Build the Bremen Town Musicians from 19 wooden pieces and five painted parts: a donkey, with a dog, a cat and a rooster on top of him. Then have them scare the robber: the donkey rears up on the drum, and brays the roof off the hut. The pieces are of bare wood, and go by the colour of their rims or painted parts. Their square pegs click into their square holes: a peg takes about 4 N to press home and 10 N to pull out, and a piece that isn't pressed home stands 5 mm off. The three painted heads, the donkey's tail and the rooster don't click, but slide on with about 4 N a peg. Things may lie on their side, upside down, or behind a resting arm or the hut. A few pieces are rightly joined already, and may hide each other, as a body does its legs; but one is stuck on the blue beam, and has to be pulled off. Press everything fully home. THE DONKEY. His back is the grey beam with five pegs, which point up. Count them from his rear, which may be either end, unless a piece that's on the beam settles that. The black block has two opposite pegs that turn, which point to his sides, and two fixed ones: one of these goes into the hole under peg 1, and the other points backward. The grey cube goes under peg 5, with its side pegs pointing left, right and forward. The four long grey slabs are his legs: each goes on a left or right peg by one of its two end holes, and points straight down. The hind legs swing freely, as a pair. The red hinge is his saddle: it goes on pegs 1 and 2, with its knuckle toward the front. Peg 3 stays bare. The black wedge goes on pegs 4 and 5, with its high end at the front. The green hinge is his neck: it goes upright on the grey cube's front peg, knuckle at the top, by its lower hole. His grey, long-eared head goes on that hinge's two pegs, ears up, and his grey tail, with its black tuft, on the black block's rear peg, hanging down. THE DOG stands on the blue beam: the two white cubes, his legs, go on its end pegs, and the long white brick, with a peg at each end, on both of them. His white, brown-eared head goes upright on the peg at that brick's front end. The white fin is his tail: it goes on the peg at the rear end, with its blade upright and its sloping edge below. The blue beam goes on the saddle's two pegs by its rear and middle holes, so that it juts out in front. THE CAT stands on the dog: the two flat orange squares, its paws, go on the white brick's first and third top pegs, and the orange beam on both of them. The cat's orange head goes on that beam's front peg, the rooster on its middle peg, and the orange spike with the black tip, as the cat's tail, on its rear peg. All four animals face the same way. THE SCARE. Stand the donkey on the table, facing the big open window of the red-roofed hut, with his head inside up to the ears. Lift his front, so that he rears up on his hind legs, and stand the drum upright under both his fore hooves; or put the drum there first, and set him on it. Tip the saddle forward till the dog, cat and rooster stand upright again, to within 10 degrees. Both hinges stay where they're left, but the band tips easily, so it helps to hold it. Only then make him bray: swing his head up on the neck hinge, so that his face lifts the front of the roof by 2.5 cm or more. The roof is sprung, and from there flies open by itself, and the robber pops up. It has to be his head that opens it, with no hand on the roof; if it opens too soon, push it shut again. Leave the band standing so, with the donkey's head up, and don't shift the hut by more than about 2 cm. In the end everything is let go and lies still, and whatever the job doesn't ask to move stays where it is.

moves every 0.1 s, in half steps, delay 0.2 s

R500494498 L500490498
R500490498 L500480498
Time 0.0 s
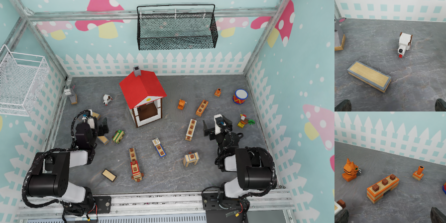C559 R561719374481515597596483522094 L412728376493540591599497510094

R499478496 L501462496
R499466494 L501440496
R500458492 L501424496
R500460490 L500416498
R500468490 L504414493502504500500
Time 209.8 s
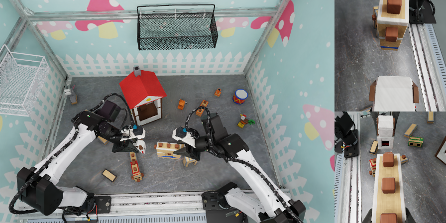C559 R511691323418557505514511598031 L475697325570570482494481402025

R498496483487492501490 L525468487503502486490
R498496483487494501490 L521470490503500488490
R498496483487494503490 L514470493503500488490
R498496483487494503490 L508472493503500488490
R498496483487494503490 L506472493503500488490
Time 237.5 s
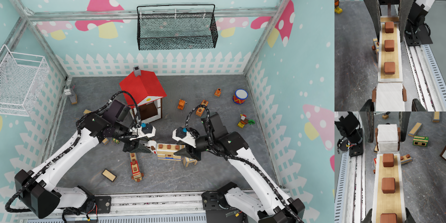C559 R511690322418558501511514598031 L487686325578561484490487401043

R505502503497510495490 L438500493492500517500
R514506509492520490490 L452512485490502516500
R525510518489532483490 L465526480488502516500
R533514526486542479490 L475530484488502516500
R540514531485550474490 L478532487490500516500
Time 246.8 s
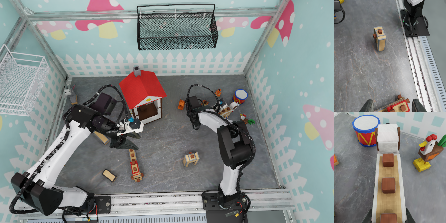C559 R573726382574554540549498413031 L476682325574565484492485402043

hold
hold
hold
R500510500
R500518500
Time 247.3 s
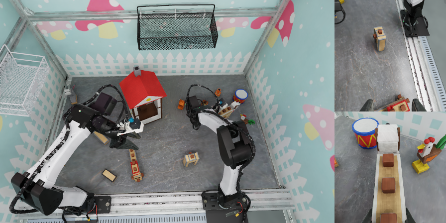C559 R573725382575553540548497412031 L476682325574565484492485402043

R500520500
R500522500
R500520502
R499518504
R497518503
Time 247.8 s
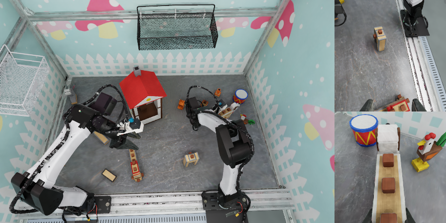C559 R573728382576553539548496412031 L476682325574565484492485402043

R498520502
R498518502
R500516502
R500510502
R498510502
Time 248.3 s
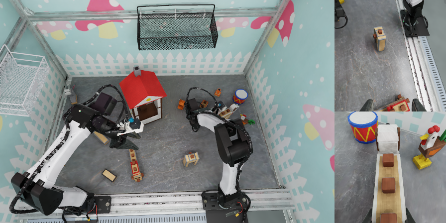C559 R573731382576552539548496412031 L476682325574565484492485402043

R498508500
R498508500
R498508500
R498508500
R498508500
R498508500
R498508500
R498508500
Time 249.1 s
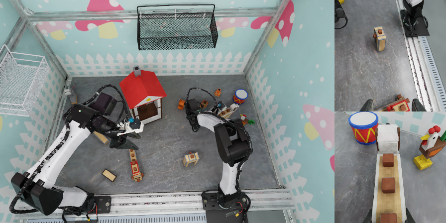C559 R573731382576551540548497412031 L476682325574565484492485402043

R498508500
R498508500
R498508500
R498508498
R498508500
R496508499
R497508497497498503533
R497508497497498503533
R498508498497498503528
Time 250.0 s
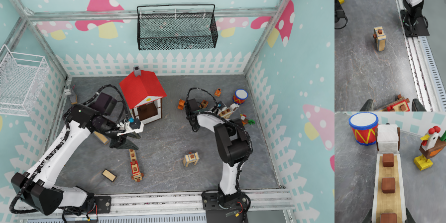C559 R574731382576551540548498412033 L476682325574565484492485402043

R496506499
R496504499
R496504499
R496504499
R489500494
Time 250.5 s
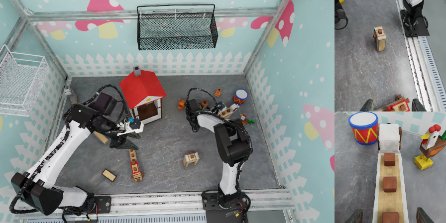C559 R574731382576551540548498412062 L476682325574565484492485402043

R482494490
R469484483
R456474478
R442460473
R439450468
R440446464498502502500
R441442462495502503500
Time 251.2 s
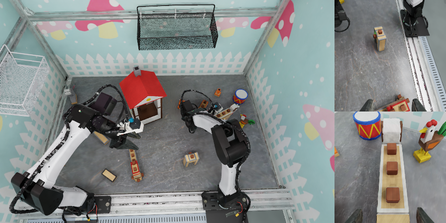C559 R567729380575552541549498413062 L476682325574565484492485402043

R464454498483498511500
R485470532471492520500
R499490533469492518500
R511506543465484521500
R509516551460474522500
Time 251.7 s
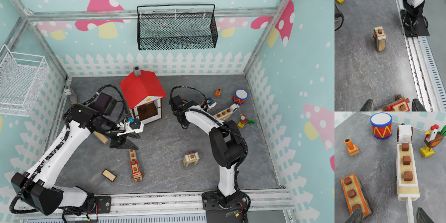C559 R557719382571556543550502414062 L476682325574565484492485402043

R502516556464472523500
R503510568470468524500
R502510574472464527500
R500510574476462525500
R507510579480460526500
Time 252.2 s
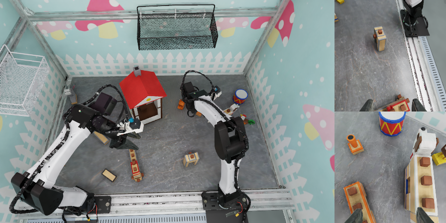C559 R563720393562569537557493418062 L476682325574565484492485402043

R511512580480456524500
R507510579484456525500
R511514580487454524500
R513518579489452524500
R512518576491452525500
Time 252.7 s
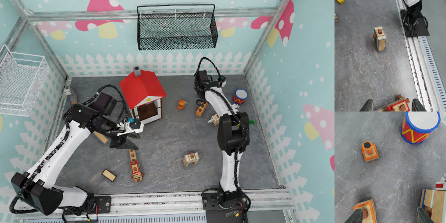C559 R570723407547580538571491430062 L476682325574565484492485402043

R501510560495462521500
R494510548498466518500
R487510540500472516500
R487510542503474515500
R489510543503478513500
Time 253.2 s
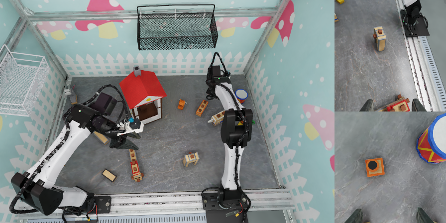C559 R577729416535586538581492443062 L476682325574565484492485402043

R494506538505480513500
R494500536505484513500
R491494531508484512500
R487494530508486512500
R486496528506488510500
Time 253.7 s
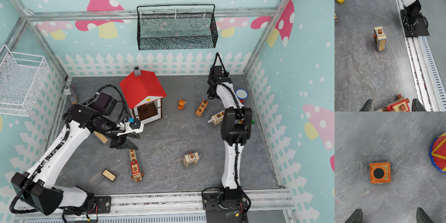C559 R578733420529588538586494449062 L476682325574565484492485402043

R486502528506490510500
R488500526506490510500
R487494522506490510500
R487486522508492510500
R487482522508492510500
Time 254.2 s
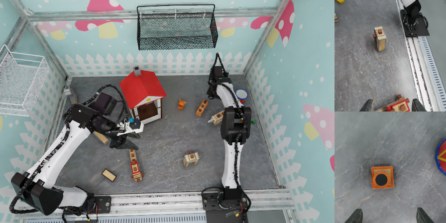C559 R578736421528588538587494451062 L476682325574565484492485402043

R487482522508492510500
R487482522508492510500
R487484520508492510500
R486484519508492510500
R488486518507492508500
R489488514505494507500
R489488514505494505500
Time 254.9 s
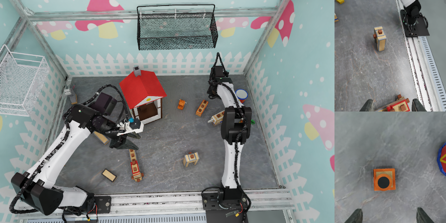C559 R578735422526588540587496451062 L476682325574565484492485402043

R489490512505494505500
R490492510503494505500
R490492510503494505500
R490492510503494505500
R490492510503494505500
R490492510503494505500
R490494508503494505500
R492496507503496505500
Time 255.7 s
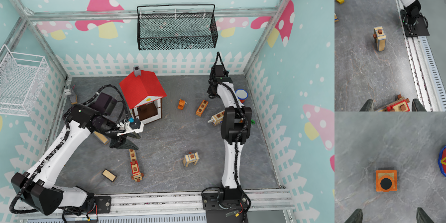C559 R578735423526588541588497452062 L476682325574565484492485402043

R495498503
R497498503
hold
hold
hold
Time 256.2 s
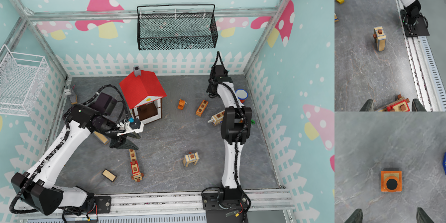C559 R577734424523588542589499454062 L476682325574565484492485402043

R508510510
R515520518502502502500
R520530523
R520534523
R511522515
R505514515
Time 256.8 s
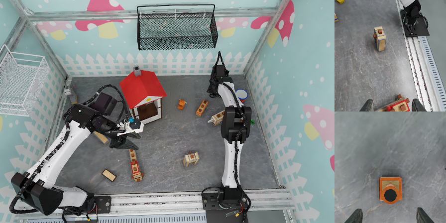C559 R579737426523588542588500453062 L476682325574565484492485402043

R502508517
R502508517
R503512513
R506514511
R506514511
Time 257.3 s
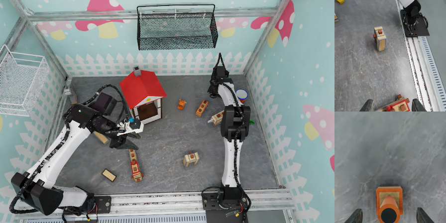C559 R580742428523588542588500453062 L476682325574565484492485402043

R506512511
R504510511
R502506509
R502502509
R501498504
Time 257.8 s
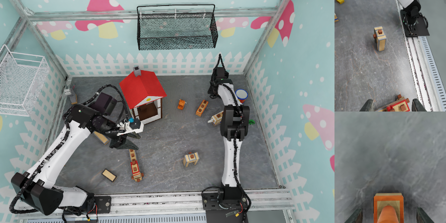C559 R581744430523588542588500453062 L476682325574565484492485402043

R501498504
R501498504
hold
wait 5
R500502500502502500460
R500500500502502500460
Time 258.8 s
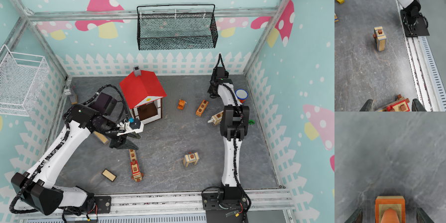C559 R581744430523588542588500453062 L476682325574565484492485402043

R500502498500502500460
R501502496500502500470
R501502496500502500470
R501502496500502500470
R501504496
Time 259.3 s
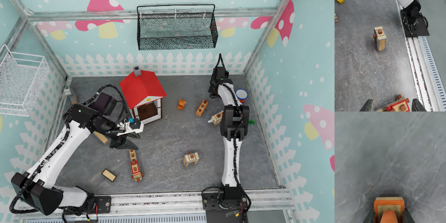C559 R581744431523587543588501453030 L476682325574565484492485402043

R499504494
R499504494
R499504494
R501502494
R499502494
R499502494
R499502494
R501502494
R501502494
R499502494
R499502494
R501502494
R501502494
R499500496
R501492494
R501482494
R501464494
R501446494
R480434479496502499490
R458426466496502501490
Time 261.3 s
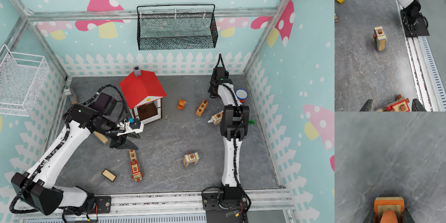C559 R581744431523588543588500453030 L476682325574565484492485402043

R445428451494504501490
R433420440
R427416433498504498490
R430422429501506496490
R438426429503508497490
